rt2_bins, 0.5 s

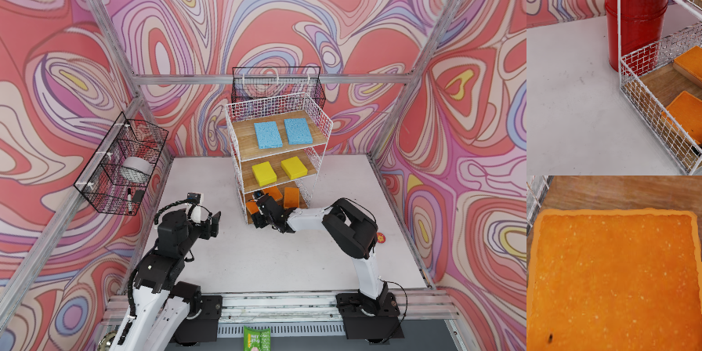R 359 65 27, 58 37 -73, 53 -85 -1, 80. L 238 245 253, 88 -21 -42, -24 -97 0, 90. Camera -132 57 884, 64 -1 -77, -1 -100 0

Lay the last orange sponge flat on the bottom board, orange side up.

0 128 128 128 128 128 129 30 128 128 128 128 128 128 1
